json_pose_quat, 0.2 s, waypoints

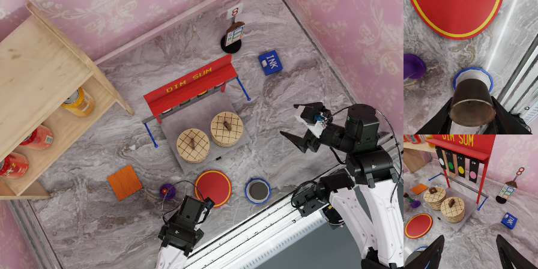R 235 -268 251, 77 42 -49, 50 -86 5, 79. L 134 129 64, 2 -3 -100, -96 -27 -1, 55. Camera 186 39 1144, 15 -9 -98, -51 -86 0
{"right": {"position": [0.235, -0.268, 0.251], "rotation": [0.112, -0.829, -0.238, -0.494], "gripper": 0.079}, "left": {"position": [0.134, 0.129, 0.064], "rotation": [0.006, 0.796, -0.605, 0.016], "gripper": 0.055}}

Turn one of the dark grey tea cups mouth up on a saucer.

{"right": {"position": [0.233, -0.263, 0.246], "rotation": [0.134, -0.832, -0.240, -0.483], "gripper": 0.080}, "left": {"position": [0.131, 0.133, 0.064], "rotation": [0.004, 0.799, -0.601, 0.008], "gripper": 0.042}}
